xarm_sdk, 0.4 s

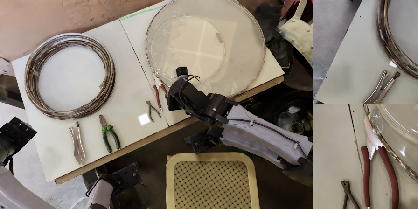R 215 -118 112, 55 19 -81, -21 -91 -35, 29. L 260 373 257, 41 18 -89, 42 -91 0, 80. Camera 70 10 796, 19 -9 -98, -42 -91 0
right.set_servo_cartesian([215.2, -117.7, 112.5, -156.6, -27.5, -24.4])
right.set_gripper_position(269)
left.set_servo_cartesian([260.4, 372.9, 257.1, 179.7, -26.5, 25.0])
left.set_gripper_position(741)

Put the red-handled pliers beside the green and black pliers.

right.set_servo_cartesian([229.3, -108.7, 89.9, -163.7, -23.3, -20.8])
right.set_gripper_position(261)
left.set_servo_cartesian([260.3, 372.8, 257.0, 179.6, -26.5, 25.0])
